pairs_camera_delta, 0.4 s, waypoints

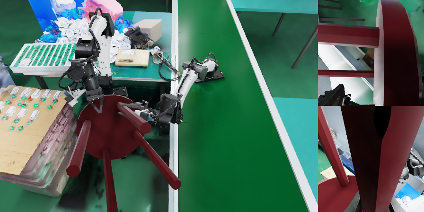R -142 12 813, -95 -23 -21, 25 -97 -6, 31. L -259 12 891, 22 95 24, -34 -15 93, 80. Camera 867, 2 -66 -75

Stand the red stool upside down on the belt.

R: position x=+4 y=-5 z=-8 rotation rx=-0.6 ry=-1.3 rz=-0.1 grip=-31 | L: position x=-13 y=-44 z=-5 rotation rx=+1.3 ry=+0.1 rz=+0.7 grip=-1
